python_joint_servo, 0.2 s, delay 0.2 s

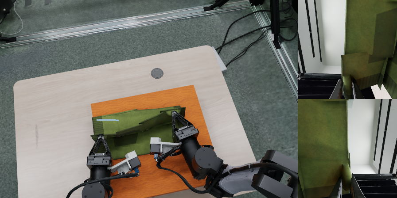R joints 46 99 27 73 36 -91, 353 -89 173, 98 18 2, -2 0 100, 13. L joints -40 90 14 77 -29 90, 327 140 173, 98 -19 3, 2 -2 -100, 15. Camera -11 72 1064, 44 -10 -89, -21 -98 0
right.servo_j([0.803, 1.735, 0.468, 1.282, 0.632, -1.592])
right.gripper.move(0.013)
left.servo_j([-0.703, 1.575, 0.245, 1.352, -0.505, 1.572])
left.gripper.move(0.015)

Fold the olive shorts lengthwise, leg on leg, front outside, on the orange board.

right.servo_j([0.906, 1.735, 0.384, 1.371, 0.760, -1.611])
right.gripper.move(0.011)
left.servo_j([-0.728, 1.619, 0.235, 1.389, -0.547, 1.596])
left.gripper.move(0.013)
